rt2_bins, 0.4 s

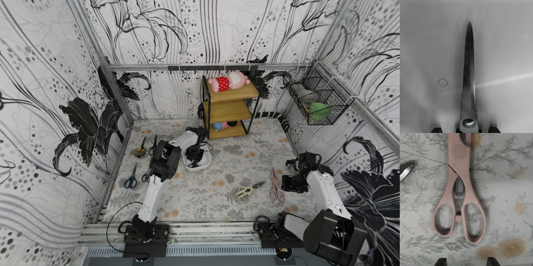R 168 -366 102, 11 1 -99, -14 -99 -3, 33. L 382 90 16, -4 1 -100, -26 -96 0, 33. Camera -128 62 893, 64 -1 -77, -1 -100 -1

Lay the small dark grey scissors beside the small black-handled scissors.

0 128 128 128 128 128 128 158 127 129 129 128 128 128 171
